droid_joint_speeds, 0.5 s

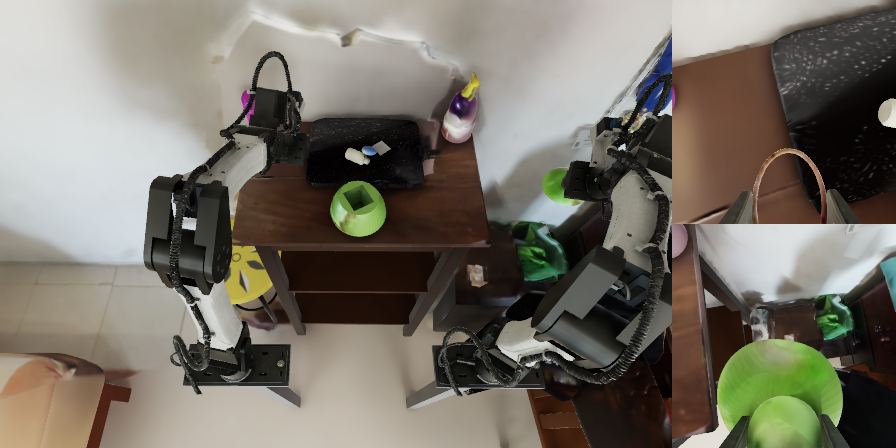R joints -35 83 70 -47 -13 -21, 317 -422 173, 54 -9 -84, -18 -98 0, 39. L joints -11 104 74 -22 5 4, 464 147 107, 59 -20 -78, -28 -96 3, 43. Camera -124 32 844, 46 2 -89, 1 -100 -2

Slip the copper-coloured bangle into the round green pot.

[0.00, 0.00, 0.00, 0.00, 0.00, 0.00, 1.00, -0.34, 0.16, 0.55, -0.86, -0.13, -0.25, 0.59]
